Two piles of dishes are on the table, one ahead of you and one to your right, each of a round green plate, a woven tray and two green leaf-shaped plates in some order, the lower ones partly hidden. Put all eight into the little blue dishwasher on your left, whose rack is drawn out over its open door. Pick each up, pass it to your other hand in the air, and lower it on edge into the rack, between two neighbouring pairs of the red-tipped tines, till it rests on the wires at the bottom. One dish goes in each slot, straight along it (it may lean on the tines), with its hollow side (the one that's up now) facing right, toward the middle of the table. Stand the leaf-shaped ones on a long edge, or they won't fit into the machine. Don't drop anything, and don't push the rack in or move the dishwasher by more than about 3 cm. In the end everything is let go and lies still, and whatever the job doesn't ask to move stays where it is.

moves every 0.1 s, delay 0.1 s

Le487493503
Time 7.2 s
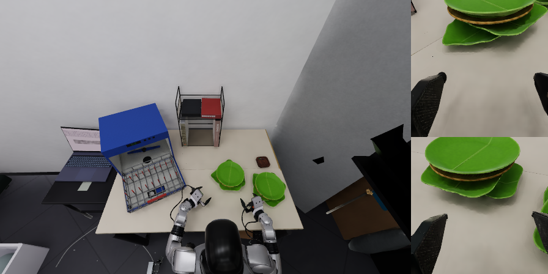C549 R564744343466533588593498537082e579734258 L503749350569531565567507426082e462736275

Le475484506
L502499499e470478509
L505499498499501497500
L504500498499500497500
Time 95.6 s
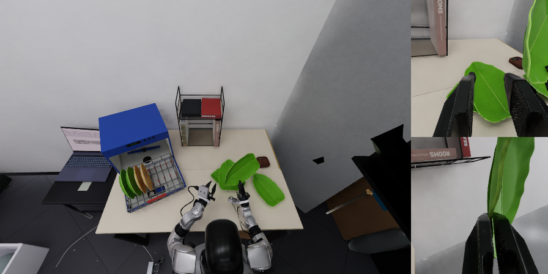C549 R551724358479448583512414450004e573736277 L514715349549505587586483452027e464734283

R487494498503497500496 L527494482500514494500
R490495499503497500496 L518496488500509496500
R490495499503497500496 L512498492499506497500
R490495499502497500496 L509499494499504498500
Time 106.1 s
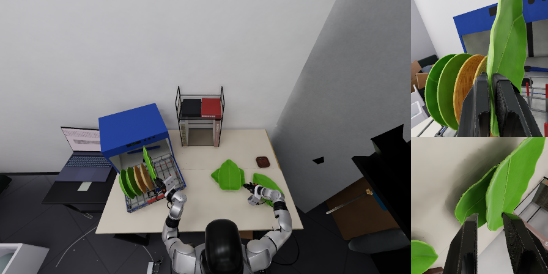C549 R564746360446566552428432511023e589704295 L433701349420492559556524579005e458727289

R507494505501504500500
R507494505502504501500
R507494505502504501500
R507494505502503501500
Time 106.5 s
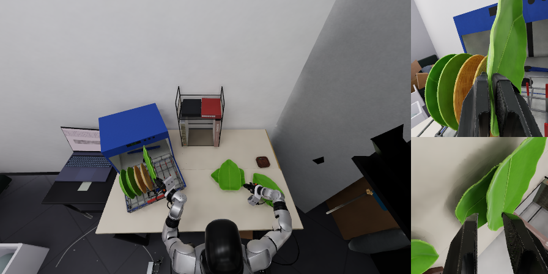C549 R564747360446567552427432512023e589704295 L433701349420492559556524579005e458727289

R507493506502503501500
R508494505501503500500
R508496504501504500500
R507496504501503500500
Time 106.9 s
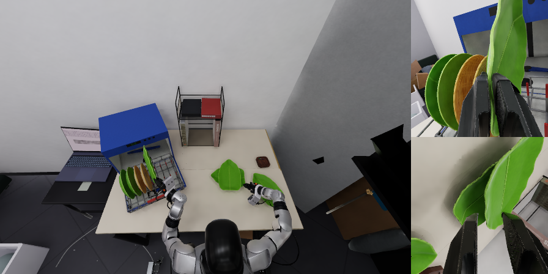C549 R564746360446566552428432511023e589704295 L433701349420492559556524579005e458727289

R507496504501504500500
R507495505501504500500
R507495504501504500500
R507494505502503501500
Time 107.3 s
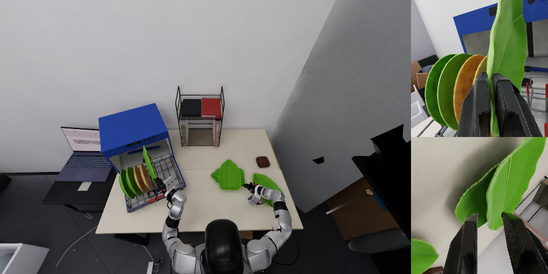C549 R564747360446567552427432512023e589704295 L433701349420492559556524579005e458727289

R506494505502503501500
R508495505502504500500
R508496504501504500500
R507495505501504500500
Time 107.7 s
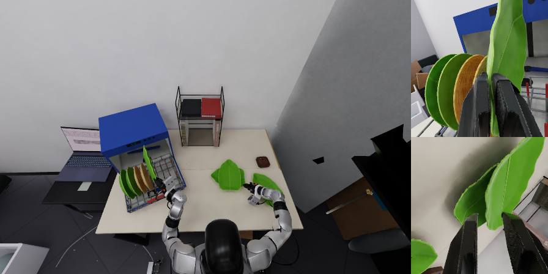C549 R564746360446566552428432512023e589704295 L433701349420492559556524579005e458727289

R507494505502504501500
R507494505502503501500
R503499512503504501500 L497507502497501502496
R500504519503506501500 L493513503494501504496
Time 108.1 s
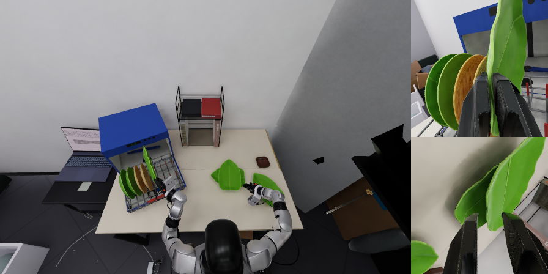C549 R563747360446566552428432511023e588704295 L433701349420492560556524579005e457727288

R499510520503506501500 L491520504492501503496
R501510520503506500500 L491523504492501502496
R503508516502505499500 L494526505493501499496
R505505513502505499500 L496526505494500498496
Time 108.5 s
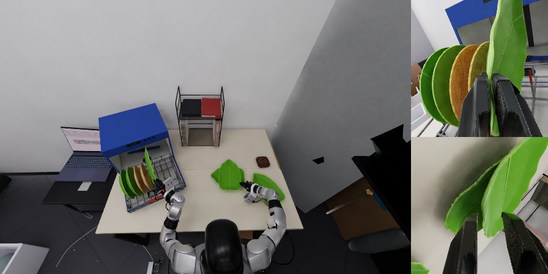C549 R559750365445564554430430511023e584707299 L431708350421496562557533575005e456728286

R506503510501505499500 L498526505495499496496
R505503510501504499500 L498528504494499495496
R504502510501504499500 L497529502494499495496
R505503509501504499500 L496529501495499495496
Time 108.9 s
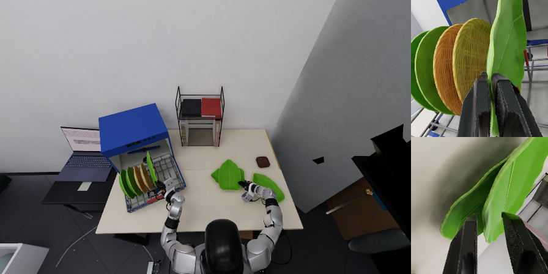C549 R557753367446564555429430511023e581708301 L431717352421504561559535573005e457729285

R506500507501503500476 L497525500496500495496
R507498506501503500476 L497520500497500496496
R509498504501503499490 L498511499498500497523
R511504501498504497494 L499509499498500498523
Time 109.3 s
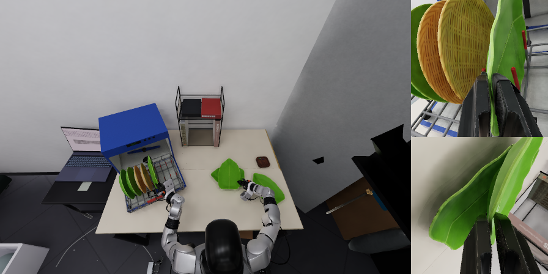C549 R555752369444560556431428509006e579708303 L430724352421510561560534572008e458730283

R511505501498504497494 L499507498498499499517
R512505501498504497494 L499505499
R511497501499504499494 L505502495498499498500
R511489501500503500494 L513499492
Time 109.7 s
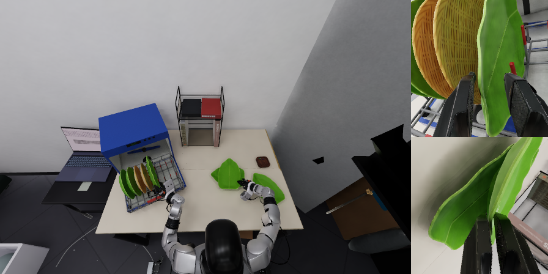C549 R555752369444560556431428509006e580707303 L430725352421511560560535572027e458731283

R511475501501502502494 L525493484499501497500
R509464502502501505495 L531487477
R489464507508499510496 L541492487502511493500
R466464514514496516496 L548501500504519488500
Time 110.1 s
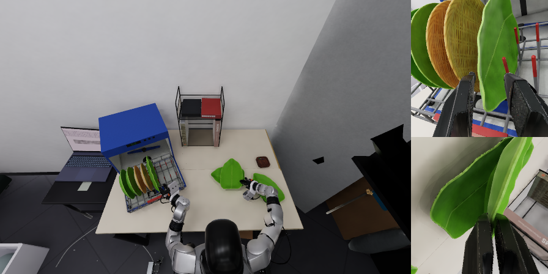C549 R557746368443560556432427509004e581706302 L439722347422513562562532572027e462733283

R449474516519497520496 L551508512505525484500e514510492
R443479517521499522496 L554512518506528481500e512509492
R446478513522503524496 L552509518507528481500
R453472512522505525496 L551504516509526482500
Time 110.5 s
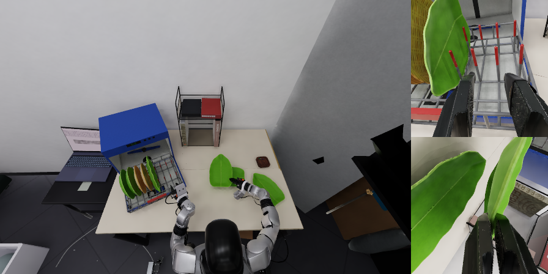C549 R538742370428536559450414492004e579713301 L456724351446520582584514552027e467736282

R465467508521509526496 L556500513510528481500
R473465506520510526496 L557498509510528480500
R485464504518513525496 L556492504511528480500
R492463502517515525496 L555488501512528480500
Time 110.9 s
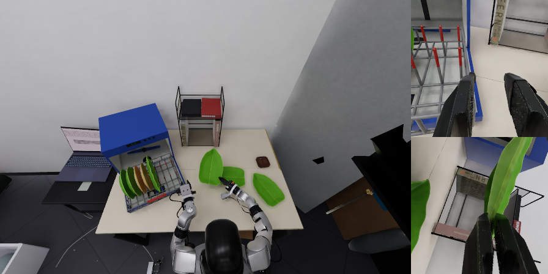C549 R521735369425500567479405476004e573724297 L473723356477516596596490525027e468738279

R503464500515517524496 L552483496513527480500
R509465498513517523496 L550479492513526480500
R516470498511517520496 L544478488513523482500
R517474497509516517496 L538476486513521484500
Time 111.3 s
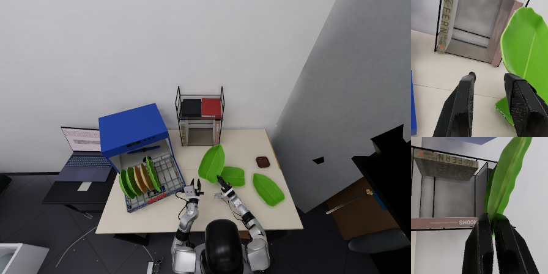C549 R519726367442470576502407464004e567732291 L490716356509500600594468492027e469739276

R518480498507514513496 L530479486511518486500
R517484497506512511496 L524481486510515488500
R514488498505510508496 L518487488507511490500
R511491498503508506496 L513491490505509492500
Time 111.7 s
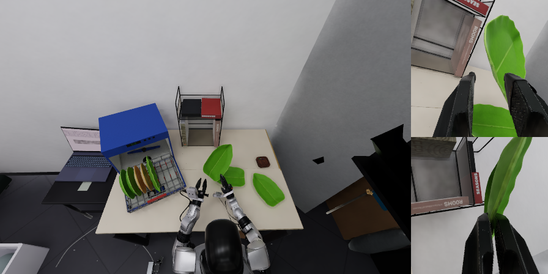C549 R524720366460456580511410457004e563735288 L499709353526484595586459469027e470740274

R507494500502505503496 L508496493502506495500
R504496500501502502496 L505500496500504497500
R502498501 L504501497499502498500
R502498501 L504502497499502498500
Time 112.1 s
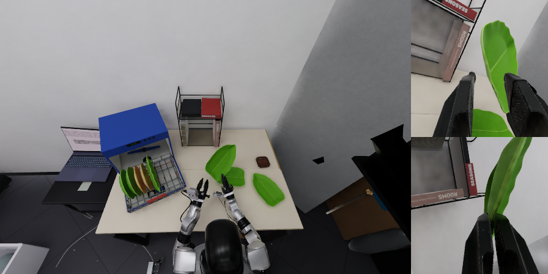C549 R526718365465453581513412455004e562736286 L501707351530479593582457464027e471740273

R502498501 L503502498499502498500
R501499501 L503502498499502498500
R501499501 L503503498499502498500
R501499501 L503503498498502498500
L503503498498502498500
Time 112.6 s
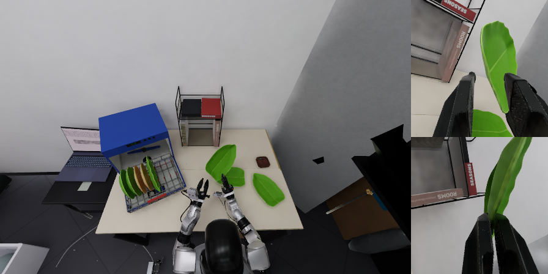C549 R526718365466453581513412455004e562736286 L501706351530478593582457463027e471740273

L503503498498502498500
L503503498
L503502498
L502502498
L502501505496502498500
L501499511494502497500
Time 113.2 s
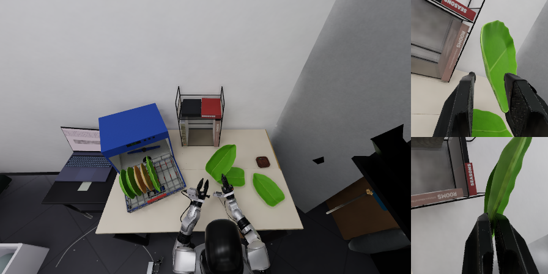C549 R526718365466453581513412455004e562736286 L501706351530478593582456463027e471740274

L501497518491503496500
L501497521489504496500
L504496524491504496500
L507499526492503497500
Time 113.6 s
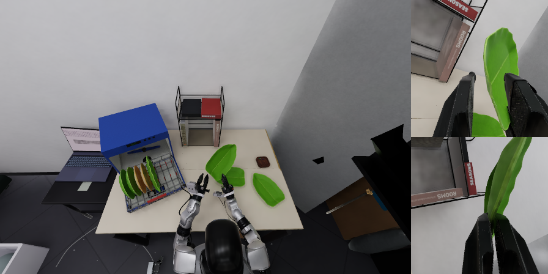C549 R526718365466453581513412455004e562736286 L501702358532483593580452464027e471737282

L508503523494502498500
L509504518496502498500
L506505509497502499473
L504503504499501499473
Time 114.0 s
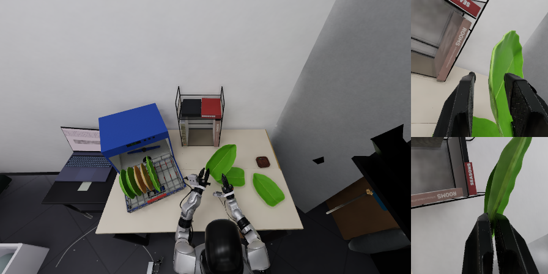C549 R526718365466453581513412455004e562736287 L503701365533487594579449465020e473734289

L503502500499501499487
L502503500
L502503500
L502503501
R500500500501500500520 L502503501
R500500500500500500520 L502503501
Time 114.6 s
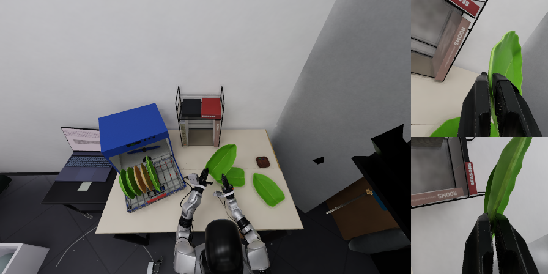C549 R526718366466453581513412455007e562736286 L503701366533487593578448465005e473734289

R505505495500500499514 L502502500
R510512490 L503501499
R518519486496503498500 L499502500499499502497
R524522487494506496500 L496503500498498504497
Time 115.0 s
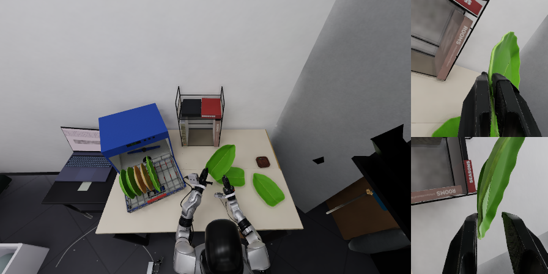C549 R529720363467453582512412454023e564736284 L503702366532488594579448467004e473733290

R531523498488512494500 L490503502497494509497
R536522510483518491500 L485502503497491511497
R542521514480522492500 L476501504497486515497
R547521513478524493500 L470501504497483517497
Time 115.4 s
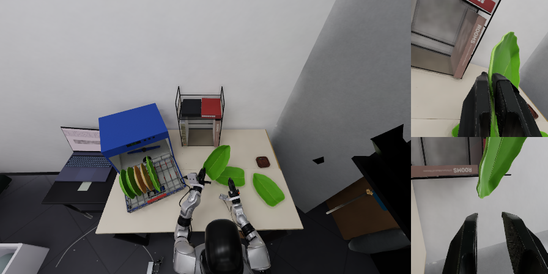C549 R539727364477467592500406466023e567737279 L498704367524496597587457477004e471732291

R551522507477525496500 L463498503497480519497
R554521502477526499500 L460496501497479519497
R555521495478526502500 L457492498498477518497
R555521490479526504500 L455490495499476517497
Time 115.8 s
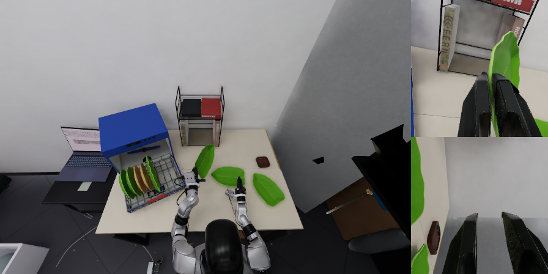C549 R556733367504493600491401494023e567737279 L485703368499503600598479502004e467729293

R553522482479526507500 L453485491500475517497
R551522477480526509500 L451483489501475517497
R545522471481524512500 L452479485502474516497
R541522468482524515500 L452478482502473515497
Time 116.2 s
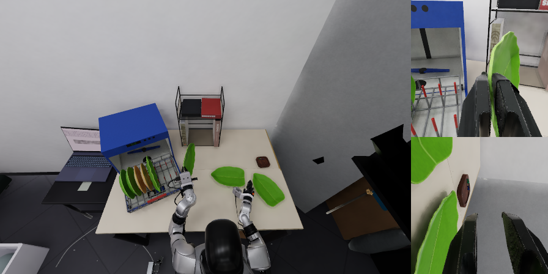C549 R573740363533519592502402520023e568737278 L469698365469500595595500531004e464725295

R534522464484523517500 L455476478503473514497
R529522463485522519500 L456477475504473513497
R520520465488519519500 L462482474504476511497
R515519467489517518500 L467486475504478510497
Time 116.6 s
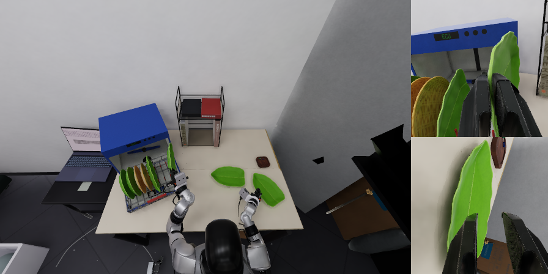C549 R584747352549545575529411534023e568738277 L454690357442489581579514559004e462723296

R509516471492513516500e504499497 L475497479503483508497
R506513475493511513500e505499497 L480507482502485507497
R503510482495508510500 L489512488502491505497
R501508486496506507500 L494511492502495503497e502513489
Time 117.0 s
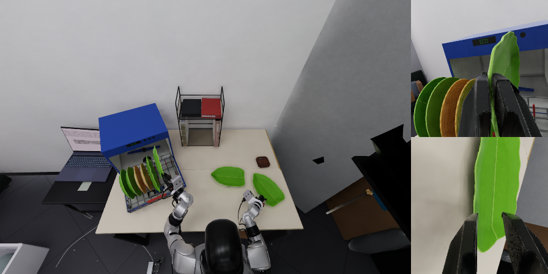C549 R588751344549561563551422536023e568738277 L445690350428481567564519574004e460724294

R502505491498503503500 L498506496e504509493
R502503495 L499502498
R502503496 L497499499
R501503497 L498501500
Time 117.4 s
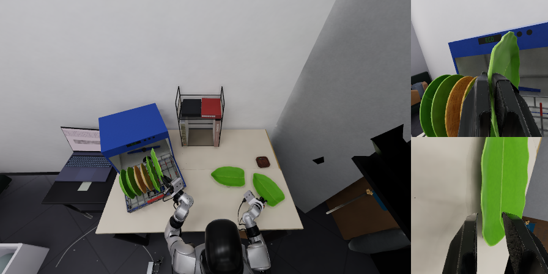C549 R588752342548564560556425535023e568738277 L445692348427478565562519576004e460727291

R501503497 L498501500
R501503497 L498501500
R501503497 L498501500
R501503497 L498501500
R501503497 L498501500
R501503497 L498501500
R501503497 L498501500
R501502497 L498501500
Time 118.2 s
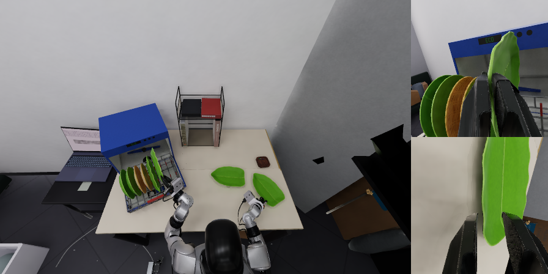C549 R588752342548564560556425535023e568738277 L445691348427478564562519576004e460727291

R501502498
hold
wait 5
R503504503499500499500 L497507502499501500497
R507508505498501499500 L493513505497503501497
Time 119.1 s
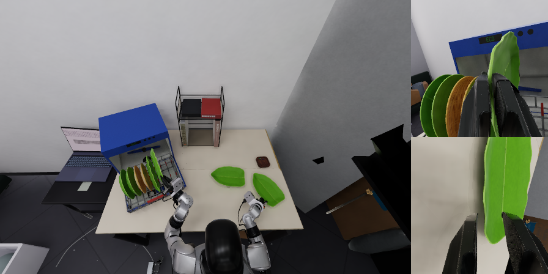C549 R588753341549564559556425536023e568738276 L444692348427478564561520576004e460727291

R510515508 L493519507496503500497
R513518510498500499500 L495521508497503498497
R509516508 L498523508497501496497
R506511507 L500524508496500496497
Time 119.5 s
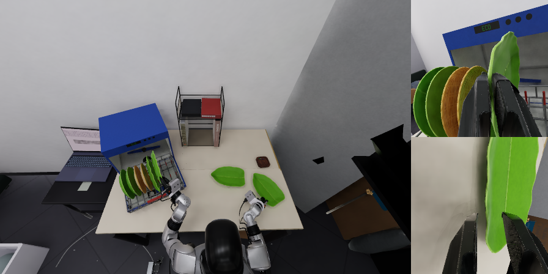C549 R592758343551564557554425537023e568738277 L441699350428483567563523574004e458729287

R504507506 L501525507496500496497
R505506507 L500527506495501495497
R505506507 L499526504496501495497
R505505507 L498527503495500494497
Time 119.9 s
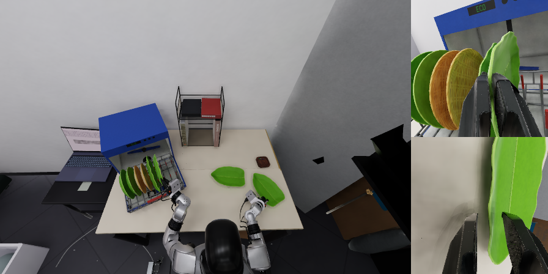C549 R594761345551565557554425537023e568737278 L441708352427490568565523573004e459731285

R505505507 L499522503496500495497
R505505508 L499518502497500495497
R503503506500500501476 L500511501499501497524
R501502503500500501476 L501507500499501498524
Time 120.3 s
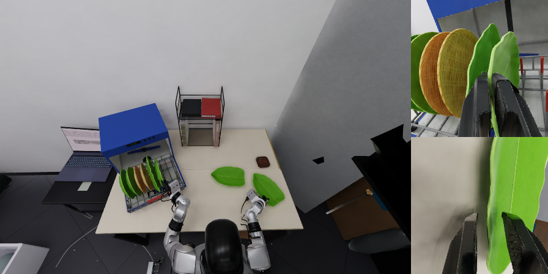C549 R596762348551564557554424537017e568737280 L440715353426496568565523572007e460732283

R499502501500500502489 L502505500499501499517
R497506498498500503491 L503502500
R497506498498500503491 L509500496499501498500
R497507498498500503491 L515499492
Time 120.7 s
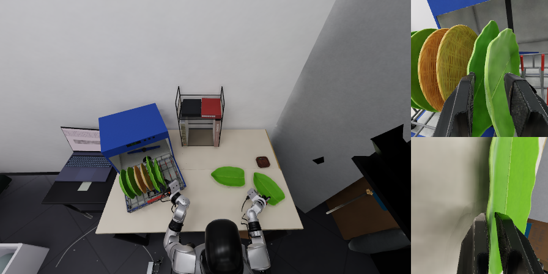C549 R597760349552562559552422535009e568737280 L440716352426497567565522572027e460733283

R497497498499500501491 L525495484
R498488498501501499491 L531491477
R496474504504498493491 L538490491496512501500
R493467509506496489493 L541490508494521503500e508499508
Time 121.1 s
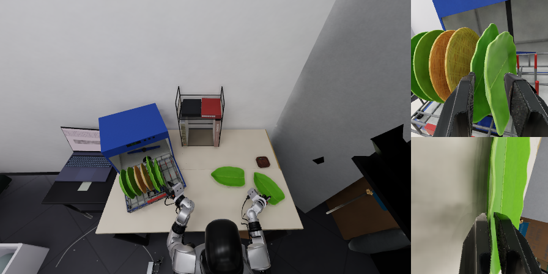C549 R597757349554560559550421534006e568737280 L447713347426497568566522572027e463734283

R487465521508489484495 L542495525492528504500e500493511
R485461531512484478495 L541501531491530504500
R476466538514479477500 L539506533489531503500
R468470540514476477496 L540510532487531502500
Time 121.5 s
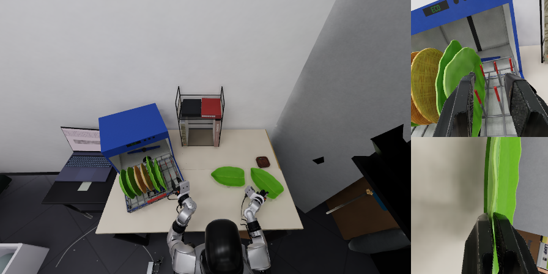C549 R592748355555544571531410532005e569736281 L459709355450500586582530548027e463731287

R460474538515475480496 L538511528486531501500
R454477536515474482496 L536513524485531500500
R448477531517473485496 L534512517485530498500
R443479527518472488496 L534510513485530497500
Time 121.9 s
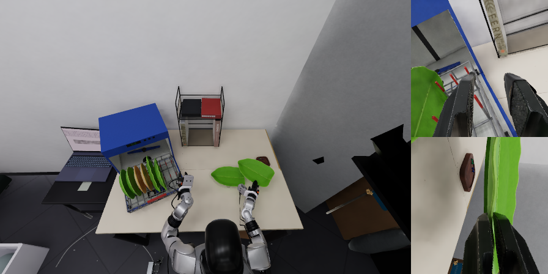C549 R579740367538518591500402519005e568736282 L470712365483514598592536511027e456724290

R439479520519472491496 L532507506485529496500
R437480515519472493496 L529504502485529495500
R436480507520471497496 L526499494484529493500
R436481501520471499496 L523494489485528491500
